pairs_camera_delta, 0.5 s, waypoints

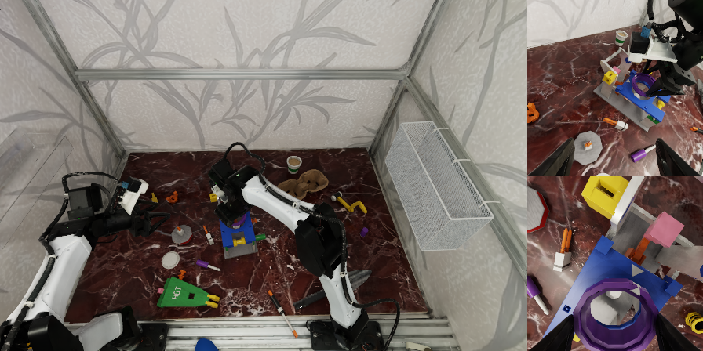R -95 127 881, -17 46 87, 71 -56 43, 75. L -303 104 778, 70 -13 71, 70 35 -63, 74. Camera 892, 0 -63 -78

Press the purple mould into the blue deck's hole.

R: position x=+0 y=+4 z=+1 rotation rx=-0.4 ry=+0.3 rz=+0.9 grip=-40 | L: position x=-18 y=+17 z=+13 rotation rx=+6.5 ry=-8.9 rz=+3.9 grip=-1
